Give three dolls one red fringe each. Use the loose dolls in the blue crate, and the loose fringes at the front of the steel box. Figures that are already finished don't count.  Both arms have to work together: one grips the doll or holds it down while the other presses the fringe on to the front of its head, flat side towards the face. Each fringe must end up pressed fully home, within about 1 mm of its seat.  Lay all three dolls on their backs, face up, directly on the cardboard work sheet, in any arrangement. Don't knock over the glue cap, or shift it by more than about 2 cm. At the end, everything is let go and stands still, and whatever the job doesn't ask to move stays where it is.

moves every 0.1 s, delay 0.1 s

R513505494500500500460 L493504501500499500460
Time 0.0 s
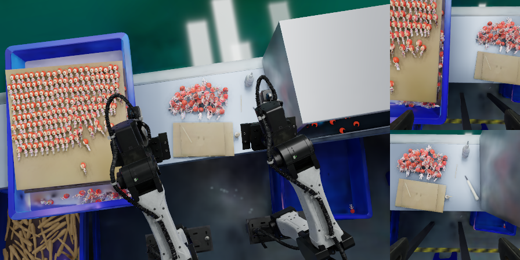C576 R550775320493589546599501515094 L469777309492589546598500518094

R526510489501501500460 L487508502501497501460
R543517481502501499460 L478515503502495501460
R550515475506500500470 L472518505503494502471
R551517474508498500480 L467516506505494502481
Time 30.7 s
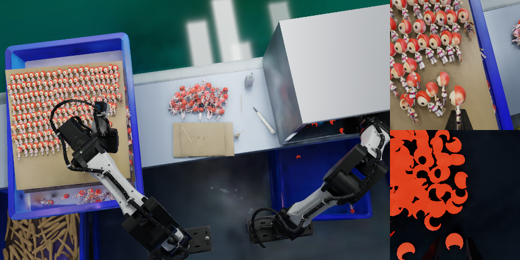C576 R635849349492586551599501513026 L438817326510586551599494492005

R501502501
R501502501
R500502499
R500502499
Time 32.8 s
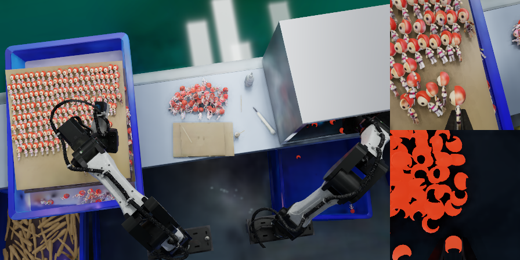C576 R635849349492586551599500515017 L438817326510586551599494492005

R499502499500500501495
R499496499500500501509
R498490500
R499484496503500501500
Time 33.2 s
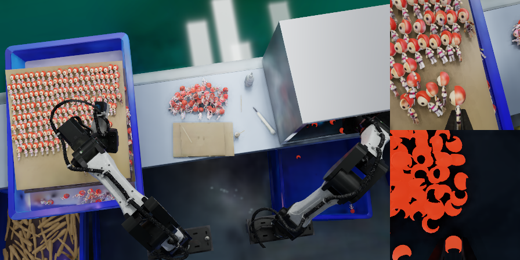C576 R635849349492586551599500515017 L438817326510586551599494492005

R500478493506500501500
R499478494506500501500
R499479495505500501500
R499479498504500500500
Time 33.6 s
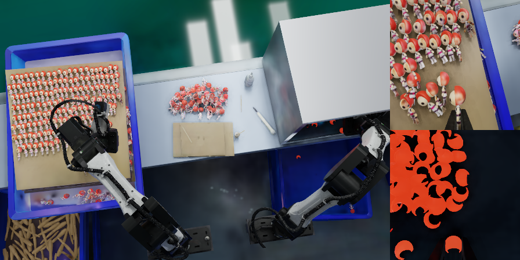C576 R635849348491585552599502515017 L438817326510586551599494492005

R499479500504499499500
R499479500504499499500
R499479500504499499500
R500479501505500499500
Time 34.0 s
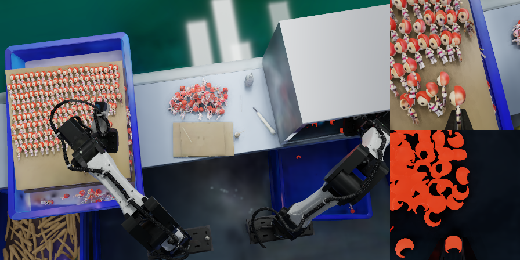C576 R635849347490585551599503515017 L438817326510586551599494492005

R500482502505500498500
R501487503504500499500
R501495503
R501500502
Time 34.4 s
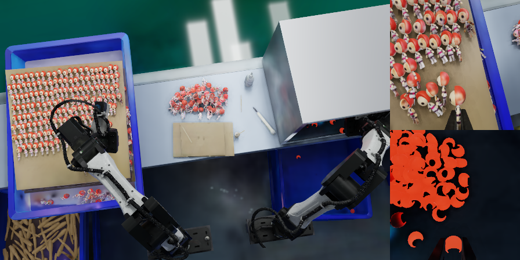C576 R634844347490583554599501515017 L438817326510586551599494492005

R502501502
R502501502
R502501502
R502501502
R502501502
R502501501
R502501501
R502501501
R502501502
R505497486503500500500 L512496498501502506497
R508494471506500500500 L523492495502504512497
R494484455506501500500 L530487493504504518497
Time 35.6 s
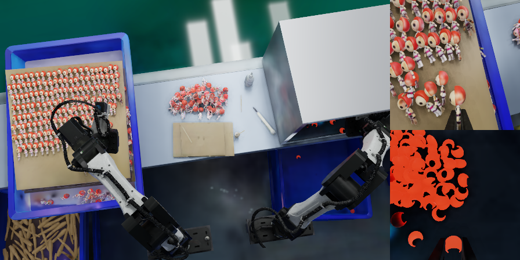C576 R635844345490583555599502515017 L440819325510586549599493491005

R476471449506501499500 L531475497508505524497
R460458455506500497500 L525472501510504527497
R452455460505500497500 L520476501510503527497
R447463459502503500500 L518481501509502526497
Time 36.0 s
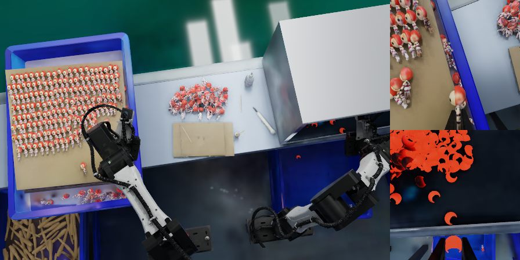C576 R630836329494580560600500510017 L453816322500586552598511483005

R442471457498505503500 L517482501509502526497
R438475458495508506500 L517482502510501526497
R437476460493511507500 L516481503512501526497
R433479463491512507500 L515481503513501526497
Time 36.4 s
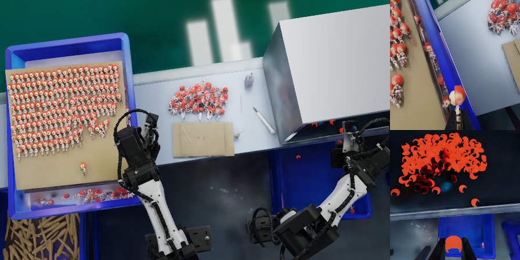C576 R615821319500576565600495506017 L463816320487582556592531475005

R433482462489515507500 L514481503513500525497
R436486461488517508500 L513480505514499525497
R441487459487519508500 L513481505515499525497
R451486461488520507500 L512481505515498524497
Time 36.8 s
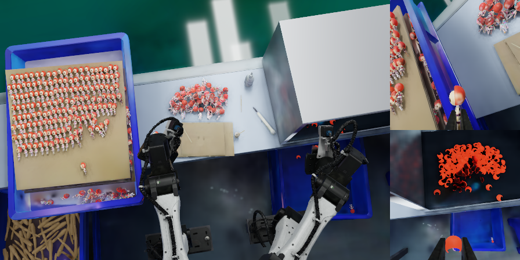C576 R592810312501577564600497502017 L473816319476575562581551469005

R462480465490521504500 L510480505516498523497
R472478473492522502500 L508478506516497521497
R479479480493522501500 L508478505517497520497
R480482492493524499500 L510478506517498520497
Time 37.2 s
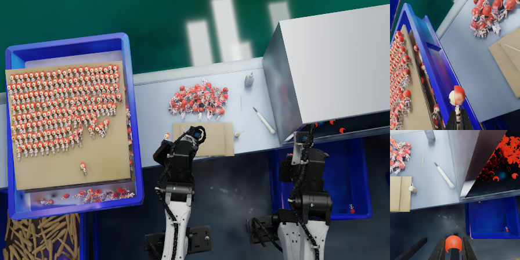C576 R571800304498580560600504499017 L481818319466565568565568467005

R478484504493524498500 L513479506517499521497
R470487516495525496500 L515481507518499522497
R466489523497526494500 L517483508518499522497
R463491528500525494500 L517487510518499522497
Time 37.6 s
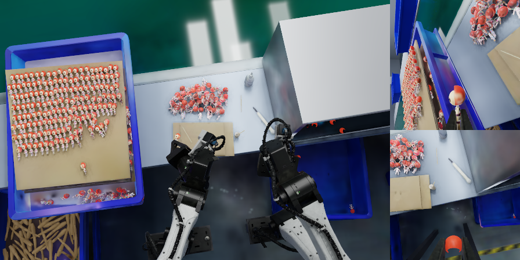C576 R557796307502586551599504490017 L488819319461554575550580468005

R461493532502524495500 L517488512518499522497
R462497534503522495500 L516485515518499521497
R461497535503519496500 L517481517519499519497
R460502534503517495500 L516476520519499517497
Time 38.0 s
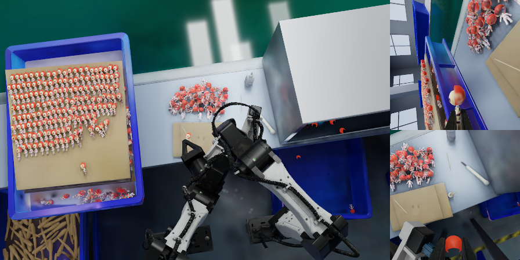C576 R537797318511588545597501474017 L496824321457540581528591469005

R460507532503514495500 L517475520519499516497
R465511526502512494500 L514472519518499513497
R471512521502511494500 L513471518518499511497
R478511517503510493500 L510470516517498508497
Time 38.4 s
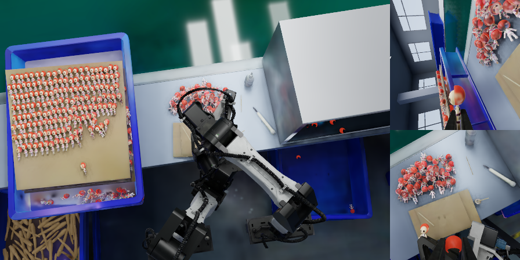C576 R518801330514589543593503463017 L502824329455524586507597476005

R483510513503508493500 L509473513515498507497
R489509509503506492500 L508474510514498505497
R493507507502505492500 L507474509513498503497
R498505505502505491500 L506475507512498502497
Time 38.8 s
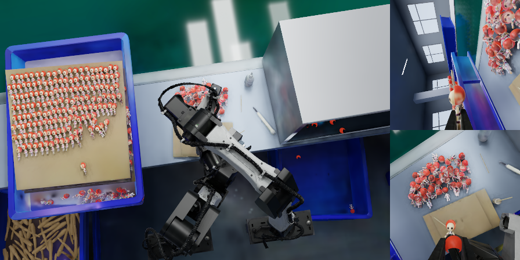C576 R510805334515589542591505458017 L504823332455516588498598481005

R501504503502504491500 L505476506511497500497
R507503500502503490500 L504477504510497499497
R510502498502502490500 L503479503510497497497
R511501498502502490500 L502481502509497497497
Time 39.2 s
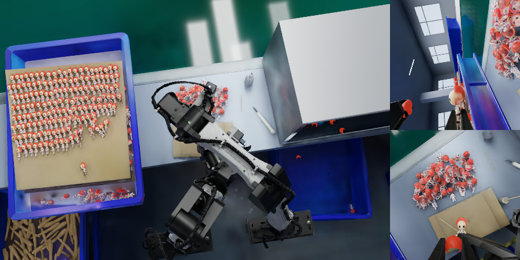C576 R507806336516589542590505456017 L505821334456511589494599485005

R511500499502501490500 L502483501508497497497
R511500499502501490500 L501484501507496497497
R511501498502501490500 L501487501506497497497
R509501499502501492500 L501491500504498498497
